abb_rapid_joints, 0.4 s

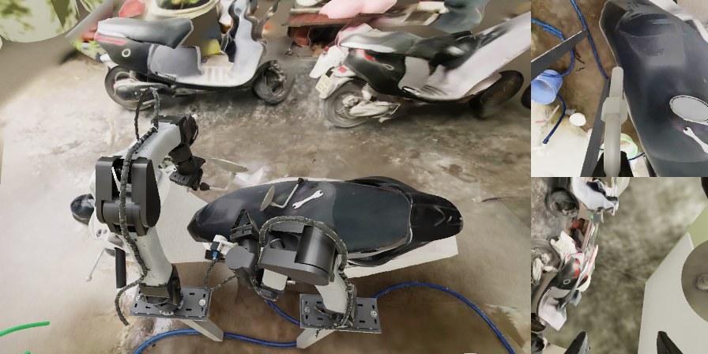R joints 75 112 23 73 67 -96, 230 39 1074, 99 13 -11, 6 38 93, 49. L joints -1 106 83 -72 5 -70, 321 211 1087, -8 -8 -99, 93 -36 -4, 8. Camera -143 -36 1834, 57 3 -82, 6 -100 0
T_ROB_R: MoveAbsJ [75.3,112.5,23.3,72.9,67.2,-96.5], vmax, fine, tool0;
T_ROB_R: g_MoveTo 49.4;
T_ROB_L: MoveAbsJ [-1.1,105.7,82.8,-71.6,4.6,-70.0], vmax, fine, tool0;
T_ROB_L: g_MoveTo 7.6;

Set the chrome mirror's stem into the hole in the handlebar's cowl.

T_ROB_R: MoveAbsJ [75.5,111.5,23.8,72.5,66.6,-95.9], vmax, fine, tool0;
T_ROB_R: g_MoveTo 49.8;
T_ROB_L: MoveAbsJ [7.0,98.8,84.0,-75.3,3.0,-47.9], vmax, fine, tool0;
T_ROB_L: g_MoveTo 0.0;
